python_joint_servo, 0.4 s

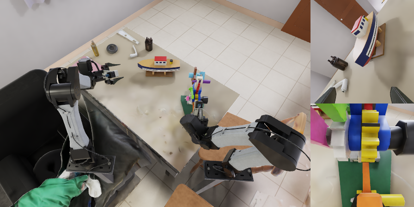R joints 55 78 16 15 48 37, 253 -169 58, 87 -6 -49, -5 -100 3, 18. L joints 10 122 63 30 66 74, 479 235 100, 50 -84 -20, -66 -22 -72, 69. Camera -189 0 857, 53 3 -85, 5 -100 -1
right.servo_j([0.956, 1.357, 0.282, 0.261, 0.838, 0.638])
right.gripper.move(0.018)
left.servo_j([0.170, 2.121, 1.093, 0.521, 1.156, 1.298])
left.gripper.move(0.069)

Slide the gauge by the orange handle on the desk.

right.servo_j([0.958, 1.356, 0.298, 0.254, 0.804, 0.630])
right.gripper.move(0.000)
left.gripper.move(0.070)
